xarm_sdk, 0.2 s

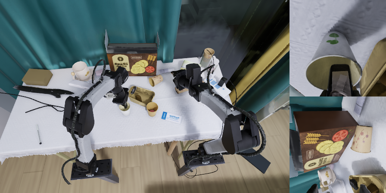R 414 -193 215, 79 32 -52, -46 -23 -85, 47. L 330 104 113, -2 -15 -99, 94 -34 4, 30. Camera -146 13 914, 53 -3 -84, -10 -100 -2
right.set_servo_cartesian([414.3, -192.8, 214.7, -121.2, -2.0, -66.5])
right.set_gripper_position(430)
left.set_servo_cartesian([329.5, 103.7, 113.2, 177.9, 8.6, 69.6])
left.set_gripper_position(272)

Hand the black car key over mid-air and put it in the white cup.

right.set_servo_cartesian([414.2, -192.6, 214.6, -121.2, -2.0, -66.5])
right.set_gripper_position(435)
left.set_servo_cartesian([327.0, 105.9, 93.1, 178.4, 8.5, 69.6])
left.set_gripper_position(227)
